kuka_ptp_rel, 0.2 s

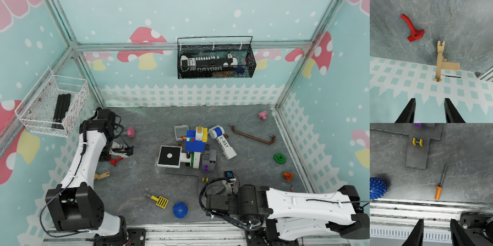R joints 83 70 62 -77 20 79, 83 -114 164, 35 1 -94, 6 -100 1, 37. L joints 4 85 80 -76 -24 92, 275 393 195, 10 41 -91, -99 -6 -14, 41. Camera -121 48 892, 63 -1 -77, -1 -100 0

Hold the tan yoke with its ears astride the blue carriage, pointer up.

R: PTP_REL {A1 1.97, A2 1.65, A3 -2.75, A4 2.29, A5 0.38, A6 4.31}
R: GRIP(35.5)
L: PTP_REL {A1 1.67, A2 0.96, A3 -1.40, A4 2.08, A5 -1.66, A6 1.08}
L: GRIP(41.3)
